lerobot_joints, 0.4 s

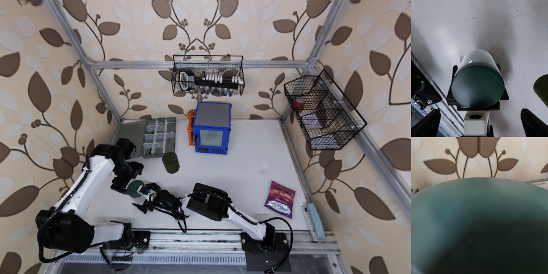R joints 72 144 75 60 1 0, 193 282 35, 31 94 -13, 95 -32 0, 94. L joints -8 75 69 -85 0 -77, 202 281 157, -1 0 -100, 94 -34 -1, 93. Camera -127 -61 895, 63 2 -78, 1 -100 -2
{"right_j1.pos": 71.6, "right_j2.pos": 143.6, "right_j3.pos": 75.1, "right_j4.pos": 60.3, "right_j5.pos": 0.5, "right_j6.pos": -0.2, "right_grip.pos": 100, "left_j1.pos": -7.7, "left_j2.pos": 75.2, "left_j3.pos": 69.0, "left_j4.pos": -84.7, "left_j5.pos": 0.0, "left_j6.pos": -77.0, "left_grip.pos": 99}

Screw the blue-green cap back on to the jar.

{"right_j1.pos": 71.7, "right_j2.pos": 140.3, "right_j3.pos": 67.9, "right_j4.pos": 64.3, "right_j5.pos": 1.0, "right_j6.pos": -0.1, "right_grip.pos": 100, "left_j1.pos": -7.7, "left_j2.pos": 75.2, "left_j3.pos": 69.0, "left_j4.pos": -84.8, "left_j5.pos": -0.1, "left_j6.pos": -76.8, "left_grip.pos": 100}
